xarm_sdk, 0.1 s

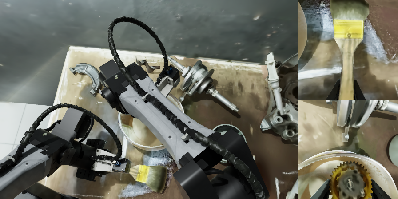R 304 2 75, 26 -40 -88, -44 -86 26, 64. L 134 108 22, 0 -56 -83, -100 0 0, 21. Camera 93 -5 700, 35 8 -93, 22 -97 0
right.set_servo_cartesian([303.6, 2.4, 74.6, 163.5, -23.7, -20.1])
right.set_gripper_position(581)
left.set_servo_cartesian([134.0, 108.3, 21.6, 179.8, -34.2, -89.9])
left.set_gripper_position(187)

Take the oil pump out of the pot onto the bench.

right.set_servo_cartesian([295.6, 5.9, 139.4, 167.3, -26.8, -18.7])
right.set_gripper_position(203)
left.set_gripper_position(0)
